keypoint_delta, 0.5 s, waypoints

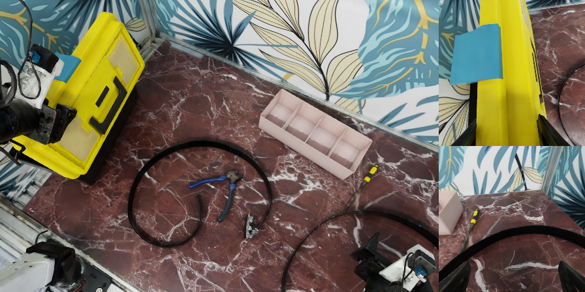R 374 644 44, 65 33 69, 74 -5 -67, 93. L -315 453 293, 7 75 66, 90 24 -36, 59. Camera 748, -1 91 42, 100 1 0

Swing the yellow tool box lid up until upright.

L582527470375473538466466500
